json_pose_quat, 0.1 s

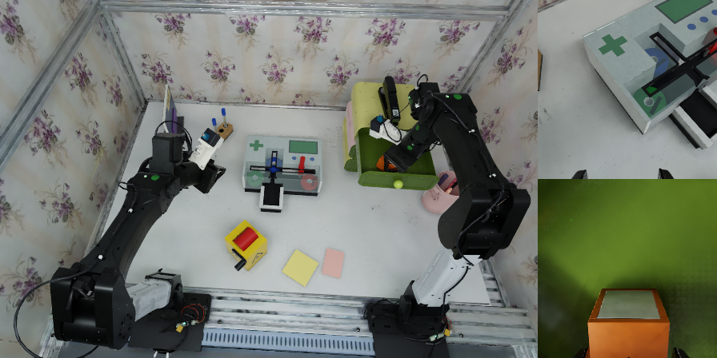R 362 -268 189, 12 13 -98, 72 -69 0, 45. L 323 208 191, 64 -46 -61, -58 -81 0, 40. Camera -157 49 885, 54 2 -84, 5 -100 1
{"right": {"position": [0.362, -0.268, 0.189], "rotation": [0.034, -0.915, -0.393, -0.082], "gripper": 0.045}, "left": {"position": [0.323, 0.208, 0.191], "rotation": [0.134, 0.855, -0.276, 0.419], "gripper": 0.040}}

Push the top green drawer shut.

{"right": {"gripper": 0.046}, "left": {"position": [0.323, 0.208, 0.192], "rotation": [0.135, 0.854, -0.277, 0.419]}}
